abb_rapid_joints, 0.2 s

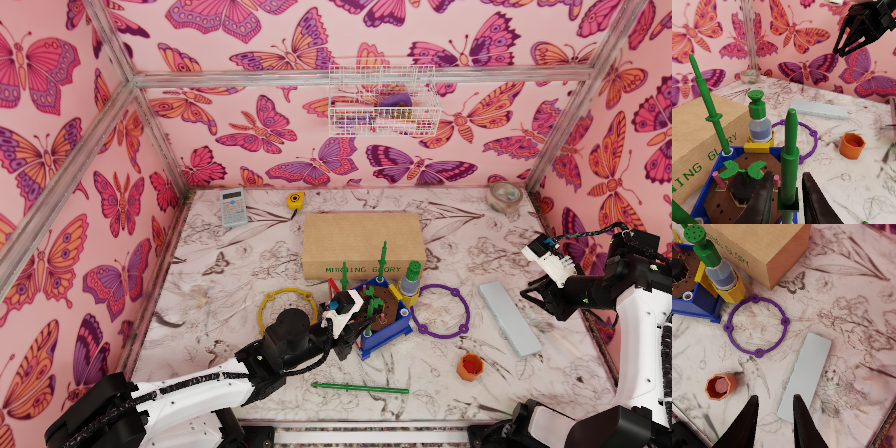R joints -29 66 67 -74 -34 -60, 239 -324 217, 48 38 -79, 61 -80 -2, 27. L joints -52 63 20 34 8 2, 201 7 189, 49 -86 -16, -87 -49 0, 22. Camera -128 62 880, 64 1 -77, 0 -100 -1
T_ROB_R: MoveAbsJ [-28.8,66.2,67.2,-73.9,-34.1,-60.0], vmax, fine, tool0;
T_ROB_R: g_MoveTo 26.9;
T_ROB_L: MoveAbsJ [-51.8,62.9,19.9,33.6,8.1,1.7], vmax, fine, tool0;
T_ROB_L: g_MoveTo 22.0;

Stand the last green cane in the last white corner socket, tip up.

T_ROB_R: MoveAbsJ [-11.2,62.4,69.6,-78.4,-26.0,-49.5], vmax, fine, tool0;
T_ROB_R: g_MoveTo 27.6;
T_ROB_L: MoveAbsJ [-50.9,57.7,18.6,27.5,9.4,2.1], vmax, fine, tool0;
T_ROB_L: g_MoveTo 22.2;
